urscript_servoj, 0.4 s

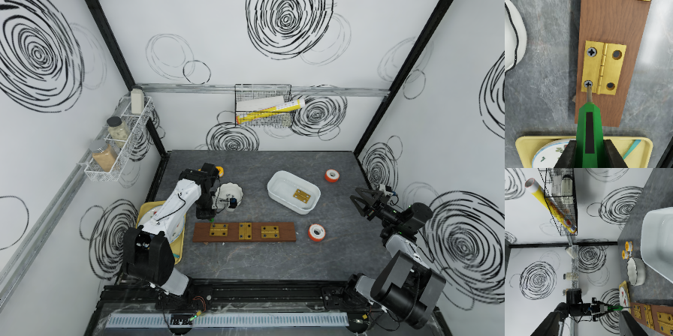R joints -40 70 29 43 -83 92, 298 -327 251, 71 71 0, -1 1 -100, 49. L joints -16 89 78 -77 0 68, 263 228 148, 3 -1 -100, -99 -11 -3, 21. Camera -122 74 900, 64 -2 -77, 0 -100 2
servoj([-0.6942, 1.2197, 0.5098, 0.7472, -1.4563, 1.6035]) # right
rq_move(117) # right
servoj([-0.2798, 1.5614, 1.3537, -1.3387, 0.0033, 1.1872]) # left
rq_move(195) # left

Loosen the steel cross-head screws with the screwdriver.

rq_move(116) # right
servoj([-0.2703, 1.5860, 1.3638, -1.3315, 0.0006, 1.2192]) # left
rq_move(255) # left
